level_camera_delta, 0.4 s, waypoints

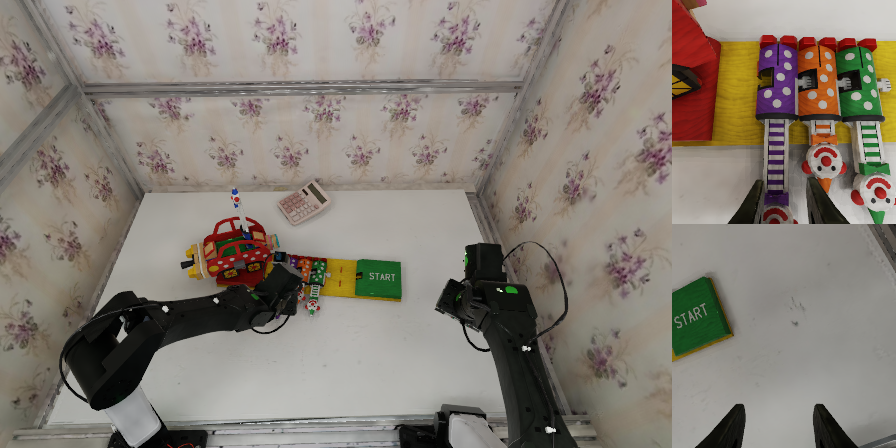R 268 716 368, 5 91 42, 88 16 -45, 50. L -131 828 459, 8 78 62, 99 -1 -12, 30. Camera 878, 1 76 65, 100 -1 0

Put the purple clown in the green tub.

R499500500501500501501 L495496507503499501499
